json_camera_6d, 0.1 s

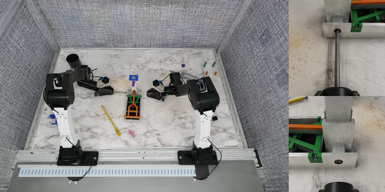R 30 -14 1044, -94 13 32, 4 -87 49, 29. L -202 -29 1040, 84 29 45, -4 87 -48, 30. Camera 923, 2 -48 -87
{"right": {"position": [0.030, -0.014, 1.044], "rotation": [-0.348, -0.470, -0.811, 0.044, -0.872, 0.487], "gripper": 0.029}, "left": {"position": [-0.202, -0.029, 1.040], "rotation": [0.535, -0.391, -0.749, -0.040, 0.874, -0.484], "gripper": 0.030}}

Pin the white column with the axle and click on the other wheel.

{"right": {"position": [0.030, -0.014, 1.044], "rotation": [-0.348, -0.470, -0.811, 0.044, -0.872, 0.487], "gripper": 0.000}, "left": {"position": [-0.199, -0.029, 1.041], "rotation": [0.534, -0.394, -0.748, -0.034, 0.874, -0.484], "gripper": 0.026}}
